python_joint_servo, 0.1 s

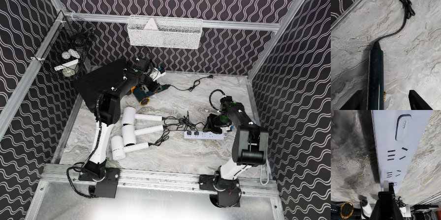R joints -1 94 60 -58 -27 87, 267 -235 81, -2 44 -90, -100 -3 1, 13. L joints -18 137 120 -41 24 28, 534 53 102, 34 -53 -78, -82 -57 3, 62. Camera -163 -30 988, 51 2 -86, 7 -100 1
right.servo_j([-0.013, 1.638, 1.044, -1.015, -0.464, 1.515])
right.gripper.move(0.013)
left.servo_j([-0.321, 2.388, 2.096, -0.708, 0.416, 0.497])
left.gripper.move(0.062)

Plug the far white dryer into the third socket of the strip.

right.servo_j([-0.013, 1.638, 1.044, -1.015, -0.464, 1.514])
right.gripper.move(0.000)
left.servo_j([-0.317, 2.413, 2.111, -0.698, 0.408, 0.508])
